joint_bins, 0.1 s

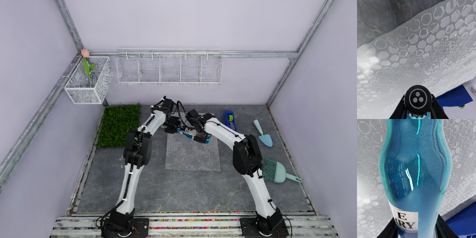R joints 34 137 119 -62 17 -37, 447 -65 42, 30 -16 -94, 88 -33 33, 50. L joints -18 140 121 -53 24 -87, 497 70 44, 15 -47 -87, 88 -34 33, 28. Camera -111 84 901, 63 -1 -78, -1 -100 1

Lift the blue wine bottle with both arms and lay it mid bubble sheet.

128 128 128 128 128 128 28 128 128 128 128 128 128 0
